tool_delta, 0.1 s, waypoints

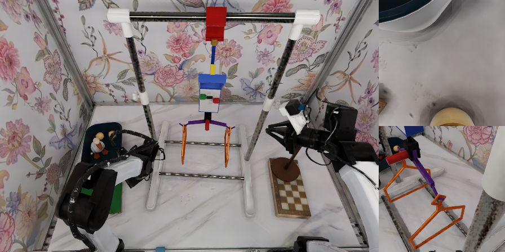R 253 560 444, -72 39 58, 63 1 77, 16. L -230 859 445, -37 87 32, 69 3 72, 59. Camera 887, 0 77 64, 100 0 0

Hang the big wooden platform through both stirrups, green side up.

R500499500501501500499 L502502477497499500501
